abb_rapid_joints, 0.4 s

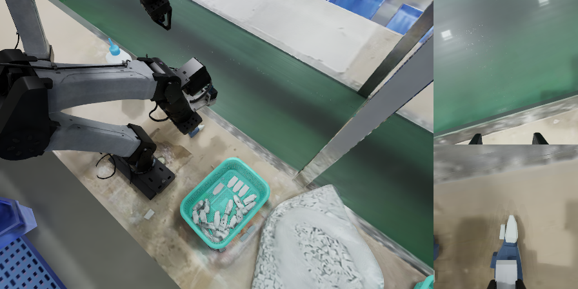R joints -9 60 28 -48 0 1, 170 -257 44, 18 -3 -98, -18 -98 -1, 15. L joints -34 110 103 -71 -4 -16, 351 8 170, 23 -6 -97, -31 -95 -2, 41. Camera -54 -553 645, 34 29 -89, 65 -76 0
T_ROB_R: MoveAbsJ [-8.9,59.8,28.4,-48.3,0.2,1.4], vmax, fine, tool0;
T_ROB_R: g_MoveTo 15.3;
T_ROB_L: MoveAbsJ [-34.1,109.8,103.4,-70.6,-4.4,-15.5], vmax, fine, tool0;
T_ROB_L: g_MoveTo 41.1;

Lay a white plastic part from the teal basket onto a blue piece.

T_ROB_R: MoveAbsJ [-9.1,61.4,26.1,-43.6,0.2,1.7], vmax, fine, tool0;
T_ROB_R: g_MoveTo 0.0;
T_ROB_L: g_MoveTo 42.3;
